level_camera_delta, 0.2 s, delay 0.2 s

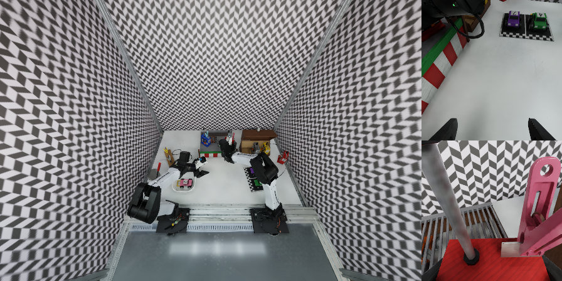R 146 763 619, 28 30 91, 96 0 -29, 80. L -42 768 378, 83 50 23, 26 0 -97, 71. Camera 896, -1 77 63, 100 1 0

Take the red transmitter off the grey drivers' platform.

R500480501500500500459 L500500500500500500499
